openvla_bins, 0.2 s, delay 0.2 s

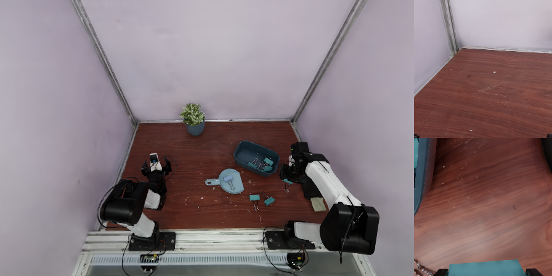R 402 199 824, 12 48 87, 94 22 -25, 51. L -273 120 886, -33 -64 69, 94 -20 27, 87. Camera 874, -1 -64 -77

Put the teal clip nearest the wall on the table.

129 138 140 130 128 128 136 128 128 128 128 128 128 255
